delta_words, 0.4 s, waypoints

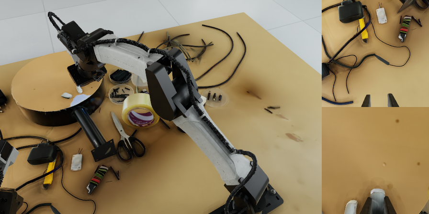R -246 592 650, -32 85 42, 79 0 62, 14. L -285 506 203, 6 86 50, 99 -1 -11, 21. Camera 691, 1 75 67, 100 -1 0

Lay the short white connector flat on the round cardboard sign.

R left 1 down 1 away 2 tipaway 0 close 5 L right 0 tipaway 0 open 1
